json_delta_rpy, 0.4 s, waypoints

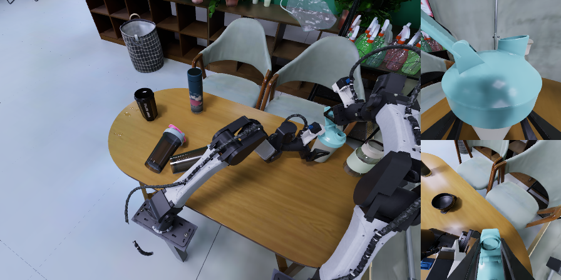R 562 -141 204, 53 49 -69, 72 -70 5, 34. L 521 -169 79, 48 -88 -4, -88 -48 0, 79. Camera -119 3 714, 56 28 -78, 46 -89 0

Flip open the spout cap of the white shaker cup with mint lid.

{"right": {"position": {"x": -0.8, "y": -0.7, "z": -0.2}, "rotation": {"roll": -0.3, "pitch": 0.3, "yaw": -0.1}, "grip": 0.25}, "left": {"position": {"x": -0.6, "y": -0.5, "z": 0.0}, "rotation": {"roll": 0.3, "pitch": -0.4, "yaw": -0.1}, "grip": 0.55}}
